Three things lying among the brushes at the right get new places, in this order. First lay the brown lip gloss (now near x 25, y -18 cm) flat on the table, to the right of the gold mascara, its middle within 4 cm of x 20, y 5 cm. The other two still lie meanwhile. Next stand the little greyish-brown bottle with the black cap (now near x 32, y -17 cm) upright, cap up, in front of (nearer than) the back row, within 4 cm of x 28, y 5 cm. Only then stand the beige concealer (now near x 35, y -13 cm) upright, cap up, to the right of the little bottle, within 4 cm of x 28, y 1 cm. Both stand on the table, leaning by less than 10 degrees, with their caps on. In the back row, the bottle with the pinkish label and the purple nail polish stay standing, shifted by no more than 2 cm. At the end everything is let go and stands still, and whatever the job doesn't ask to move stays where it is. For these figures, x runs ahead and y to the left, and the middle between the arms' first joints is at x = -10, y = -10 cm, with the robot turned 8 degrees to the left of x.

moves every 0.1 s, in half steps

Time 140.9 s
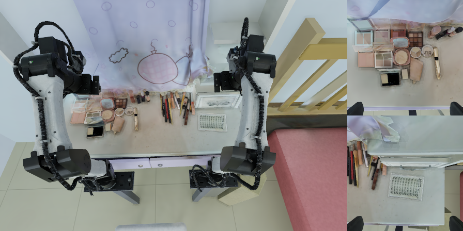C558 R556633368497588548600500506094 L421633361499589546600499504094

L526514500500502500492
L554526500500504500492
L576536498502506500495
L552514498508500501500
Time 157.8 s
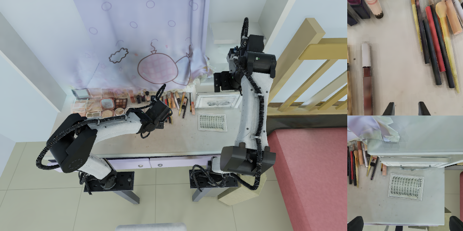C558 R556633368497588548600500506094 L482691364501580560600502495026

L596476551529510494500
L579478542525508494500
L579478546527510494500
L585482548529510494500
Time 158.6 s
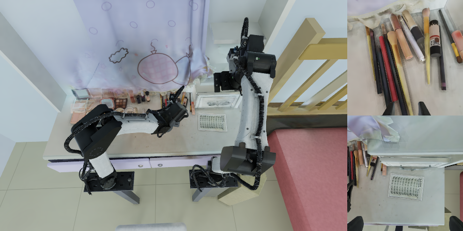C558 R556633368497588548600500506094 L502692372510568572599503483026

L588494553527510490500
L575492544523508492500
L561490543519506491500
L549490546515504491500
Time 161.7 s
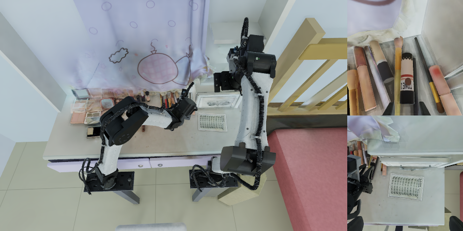C558 R556633368497588548600500506094 L517697388517559579598501478026

L505508508
L503508510
L503508510
L503510510
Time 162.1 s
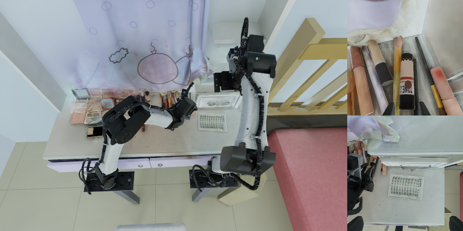C558 R556633368497588548600500506094 L517699389517559579598501478026

L505510510
L505508508
L503510508
L503510510
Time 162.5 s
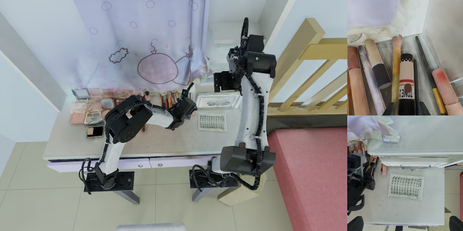C558 R556633368497588548600500506094 L517701390517559579598501478026

L503510510
L504506506
hold
hold
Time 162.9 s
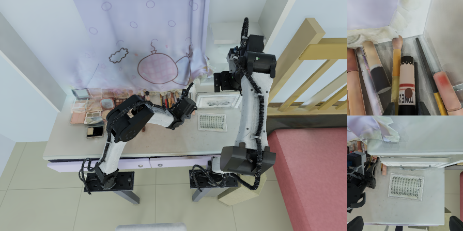C558 R556633368497588548600500506094 L518702392517558579598500479026

hold
hold
hold
hold
hold
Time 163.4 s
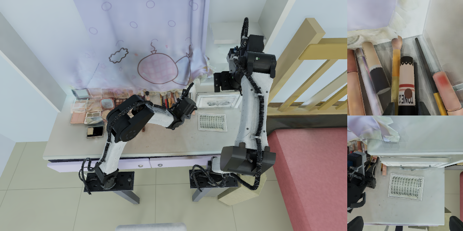C558 R556633368497588548600500506094 L518702392517558579598501478026

hold
hold
hold
L500502498500502500495
L500502498500500500495
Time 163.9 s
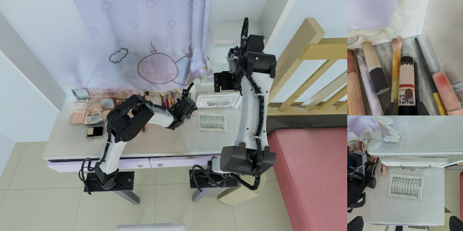C558 R556633368497588548600500506094 L518702392518558579597501477023

L498502498500500500494
L498502498500500500494
L498502498500500500494
L498502498500500500494
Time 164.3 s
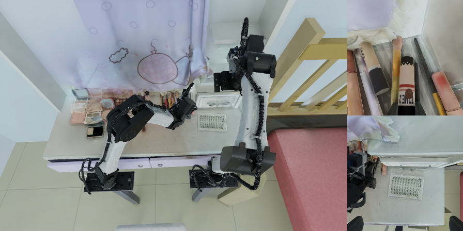C558 R556633368497588548600500506094 L518702392518558579597501477019

L498502498500500500495
L498502498500500500495
L498502498500500500507
L498502498
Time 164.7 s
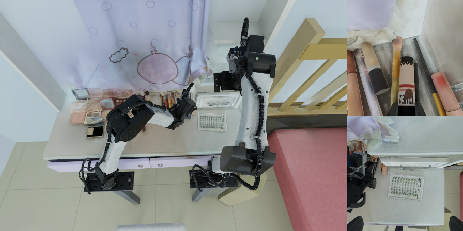C558 R556633368497588548600500506094 L518701392518558579597501477019

L496502498
L496504498
L498502498
hold
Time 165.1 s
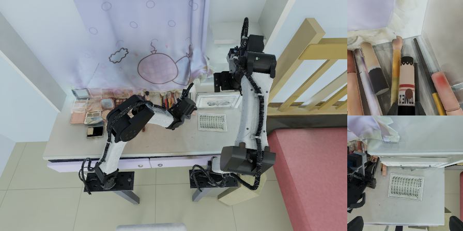C558 R556633368497588548600500506094 L518702392518558580597500477019

L496502498
L498502498
L498502498
hold
hold
L496502498
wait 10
L498498498
L498492500
L498492498
L498492498
L498492500
L498492500
L498492498
L498492500
L500492500
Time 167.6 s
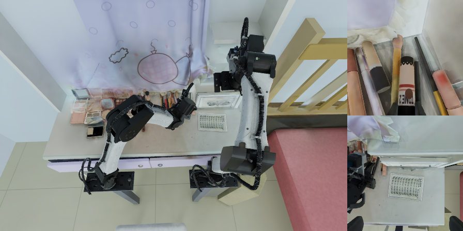C558 R556633368497588548600500506094 L518702391518558579597501477019

L502492502
L502492502
L504492502
L504492504
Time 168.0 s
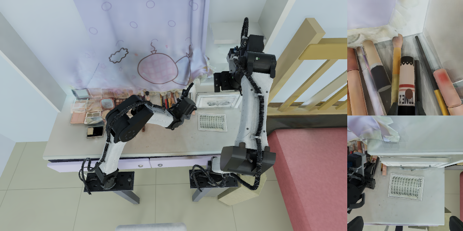C558 R556633368497588548600500506094 L517701391518559579597502477019

L504492504
L504492504
L504494504
L504494504
L504494504
L504494504
L504494504
L504494504
L504494504
L504494504
L504494504
L504494504
L504494504
L504494504
L504494504
L504494502
L506480500
L508466499
L505450490
L503438480
L496436470500502506500
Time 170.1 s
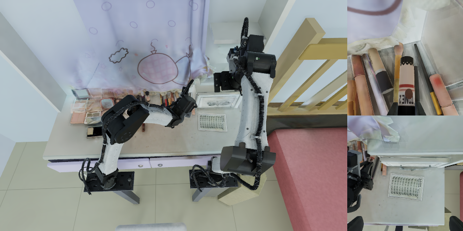C558 R556633368497588548600500506094 L517695391518558579597501477019

L489444463497502516500
L481462464494508532500
L476474470493512544500
L465482479492514554500
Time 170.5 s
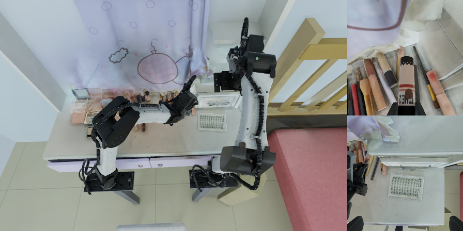C558 R556633368497588548600500506094 L516687388516562577595510472019

L459486481492516560500
L453486482491516562500
L449482482489518561500
L449482482489520561500
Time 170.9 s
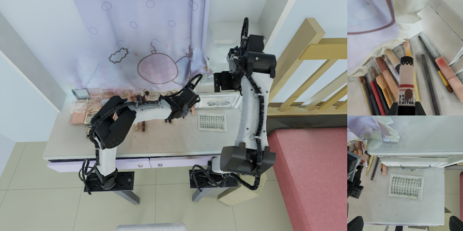C558 R556633368497588548600500506094 L513685386508569572587531461019

L447482484487520561500
L443484486487520561500
L439484487485520563500
L435488487483522563500
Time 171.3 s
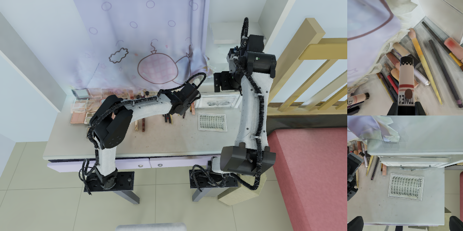C558 R556633368497588548600500506094 L508681385499574567572547449019

L435490487481522561500
L433496489479524561500
L433500489477524562500
L435504489475526560500
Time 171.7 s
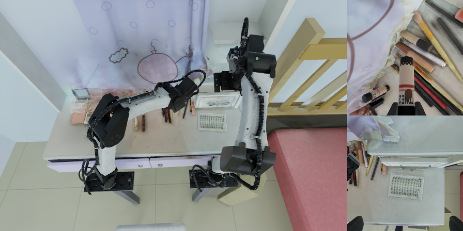C558 R556633368497588548600500506094 L501678385490578562553557437019

L437510489473526562500
L435522489471526562500
L434530491467528564500
L430538491465528564500
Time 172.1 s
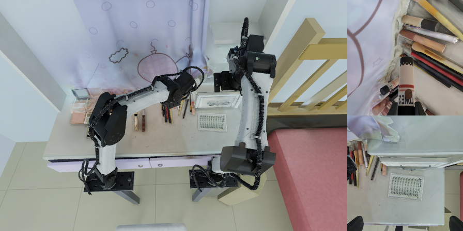C558 R556633368497588548600500506094 L495675386482581556532559426019

L430538493463528563500
L430538493461530561500
L432536493460530559500
L432538493458532557500
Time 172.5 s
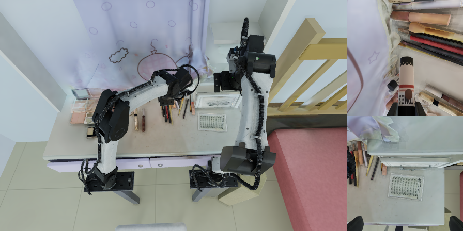C558 R556633368497588548600500506094 L488677388473583549510553416019

L432538491456532557500
L432540491454532557500
L435540489454534555500
L433540489452534555500
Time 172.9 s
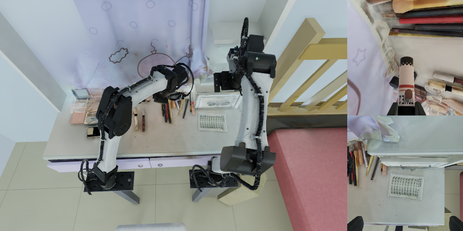C558 R556633368497588548600500506094 L481679390465584540488539409019

L431538489450534552500
L435540489450532550500
L439540485452528547500
L449538480459522541500
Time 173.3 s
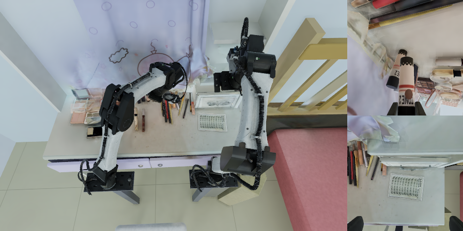C558 R556633368497588548600500506094 L475681392457584532472522407019

L460538477467518534500
L466538477474512530500
L468540478476510526500
L468542478478506526500
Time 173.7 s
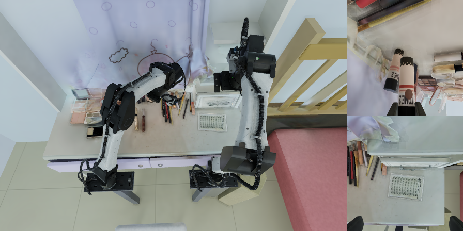C558 R556633368497588548600500506094 L473682392456584531465515407019

L470548478480504525500
L472552476480502525500
L472554476482502523500
L472552476482502523500
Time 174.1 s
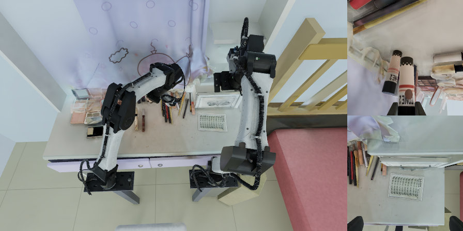C558 R556633368497588548600500506094 L473683392455584530464513408019

L474546476482502521500
L475542480484502521500
L475542480484502521500
L475540480484502521500
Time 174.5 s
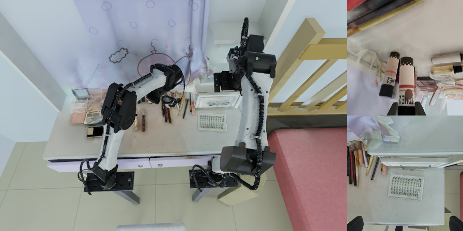C558 R556633368497588548600500506094 L472685391453583528464511407019

L477536480487500519500
L483520483489500513500
L489504487493500508500
L493496489
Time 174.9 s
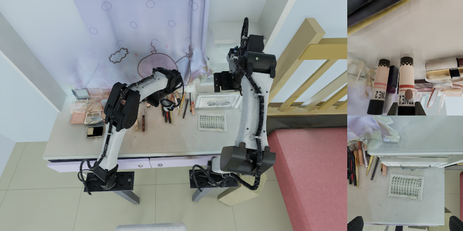C558 R556633368497588548600500506094 L470690390448582525463505407019

L495496492
L496496494
L498498496
hold
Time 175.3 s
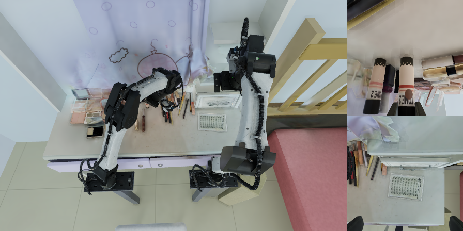C558 R556633368497588548600500506094 L469689389447581524463503407019

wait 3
L502502500
L502508500
L502508500
L502506502
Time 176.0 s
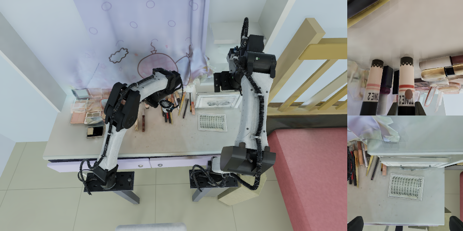C558 R556633368497588548600500506094 L469690389446581523463502407019

L506502504502500498515
L506502504504500498515
L506502504504500498509
L506502504
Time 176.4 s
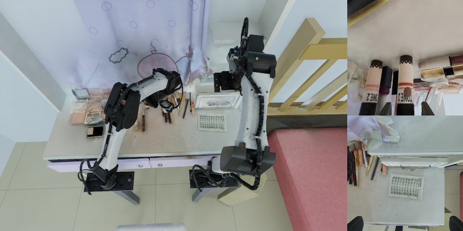C558 R556633368497588548600500506094 L469690388446581523463501407033

L506500506
L504500506
L516482501
L526466496
L535454493508494495500
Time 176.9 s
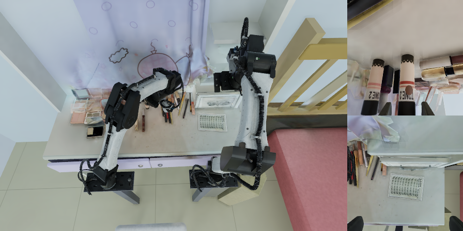C558 R556633368497588548600500506094 L469690389446581523463502407033

L541450489512492495500
L537466487519482491495
L531478486525474490495
L529484492533466484495
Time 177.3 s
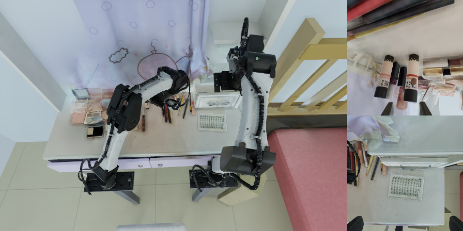C558 R556633368497588548600500506094 L476685387449581528470514406028

L530486496539464483500
L534488499544462479500
L536490501546462475500
L538488503548462471500
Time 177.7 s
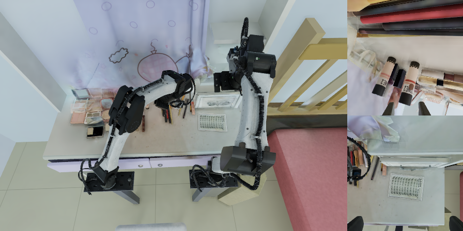C558 R556633368497588548600500506094 L480687386449579533486530406027

L540484507550462470500
L541478509553462466500
L543472509555462464500
L543470509555462462500
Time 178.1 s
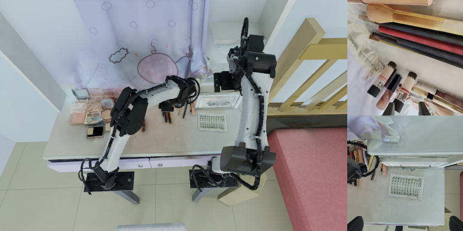C558 R556633368497588548600500506094 L484689385450578539503546411027

L543468511555462462500
L543468513553462460500
L543470513553462458500
L543470513551464456500
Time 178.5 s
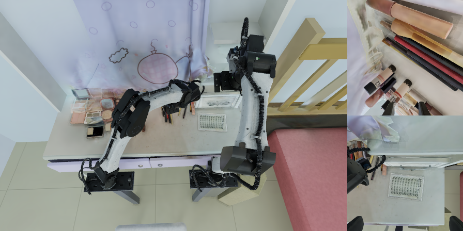C558 R556633368497588548600500506094 L490690385453575547526562426027

L545470513551464456500
L545468515552464454500
L547466518552464452500
L545470515550464452500
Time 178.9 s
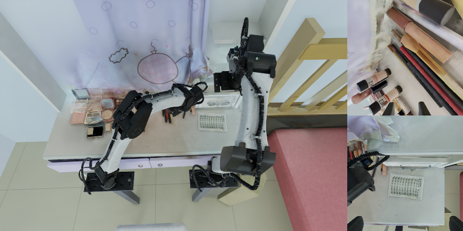C558 R556633368497588548600500506094 L494691386456573553544568442027

L545468517550464452500
L545470517550466450500
L545472517548466449500
L543474515546466449500
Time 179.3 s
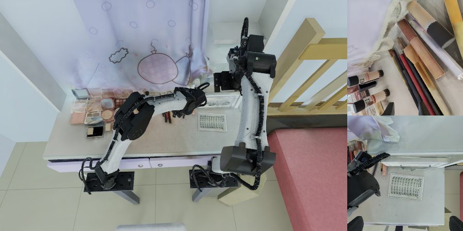C558 R556633368497588548600500506094 L499692386460570560565567464027

L547472518548466447500
L545476517546466445500
L545480517544468445500
L545480519544468445500
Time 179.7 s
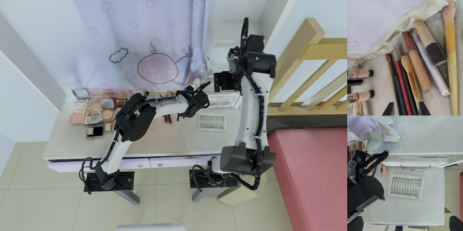C558 R556633368497588548600500506094 L504692387465567566581557486027

L545480519544468445500
L545482517542468445500
L543486515540470445500
L541492521538472447500
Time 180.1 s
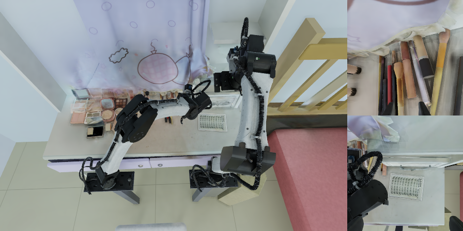C558 R556633368497588548600500506094 L508692388469563571591541503027

L536500527536472449500
L527502536529478460500
L519508540522486472500
L511514537515490481500
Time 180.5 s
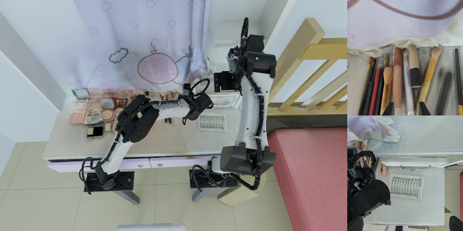C558 R556633368497588548600500506094 L512692391473560576596523516027

L509512535511494487500
L503510534511494489500
L503508534509494491500
L506508533509496491500
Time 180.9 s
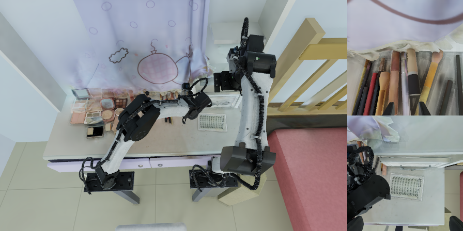C558 R556633368497588548600500506094 L511694394473559576596520518027

L506508533509496491500
L508504531509498491500
L508500525507498492500
L510498521506500494500
